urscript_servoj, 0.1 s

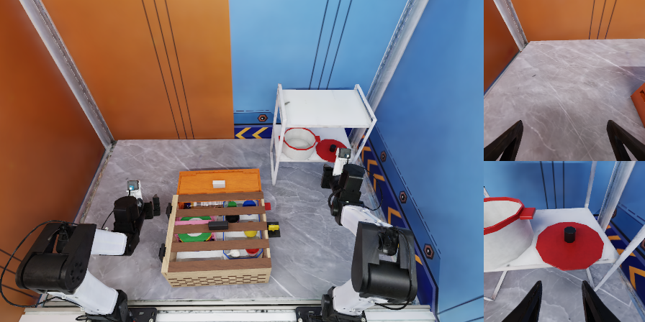R joints -10 88 42 27 -5 -1, 444 -372 178, 94 -9 -33, -10 -100 -1, 46. L joints -3 91 21 45 -11 0, 383 320 82, 90 16 -41, 13 -99 -9, 97. Camera -140 -52 891, 65 0 -76, -1 -100 -1
servoj([-0.1788, 1.5326, 0.7245, 0.4667, -0.0873, -0.0125]) # right
rq_move(136) # right
servoj([-0.0504, 1.5970, 0.3678, 0.7914, -0.1956, 0.0082]) # left
rq_move(1) # left

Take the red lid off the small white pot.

servoj([-0.1990, 1.5529, 0.8117, 0.4483, -0.1112, -0.0271]) # right
rq_move(138) # right
